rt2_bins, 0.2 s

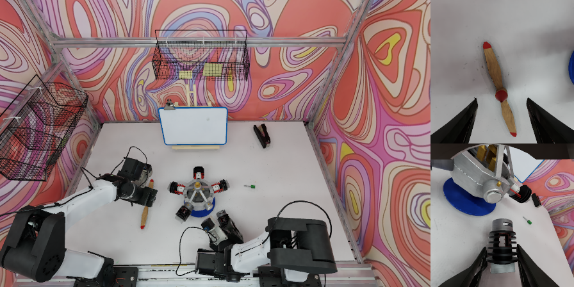R 170 -97 50, 90 1 -43, 28 -77 57, 46. L 279 222 58, 30 -8 -95, -26 -97 0, 75. Camera -124 -58 881, 64 0 -77, -1 -100 0

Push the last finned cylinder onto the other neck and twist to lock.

0 126 129 131 102 120 138 255 128 128 128 128 128 128 35
